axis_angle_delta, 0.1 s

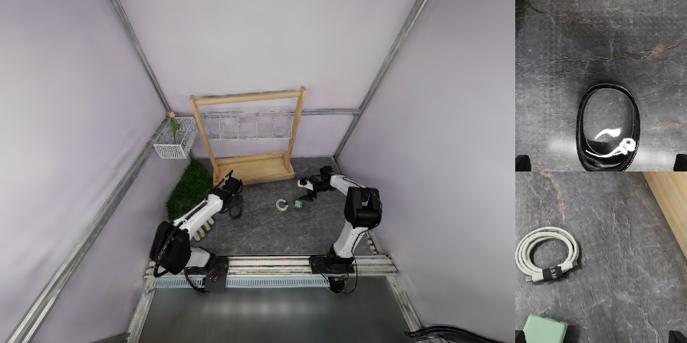R 378 -205 92, 16 74 -65, 99 -11 11, 90. L 292 205 118, 38 6 -93, 13 -99 -1, 90. Camera -103 50 884, 63 1 -78, -1 -100 -1

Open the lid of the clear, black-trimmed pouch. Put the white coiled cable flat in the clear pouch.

right position: -3.6 2.7 0.4; rotation: 0.04 0.36 0.93 17.9
left position: -2.4 -1.2 0.0; rotation: -0.11 0.99 0.05 8.7
